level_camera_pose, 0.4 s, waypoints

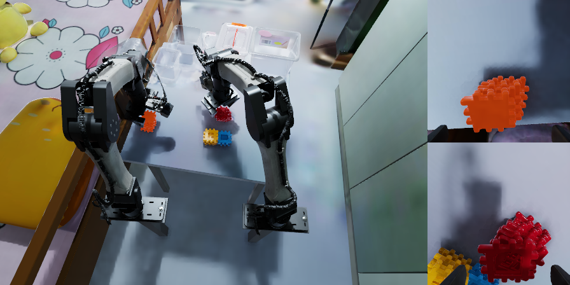R 28 766 539, -1 100 1, 81 0 59, 75. L -245 761 513, 0 100 0, -27 0 -96, 94. Camera 828, 0 89 46, 100 0 0
R507691385499600501581500559075 L439690378500600500473500404094

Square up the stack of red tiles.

R507694384500600500581500559074
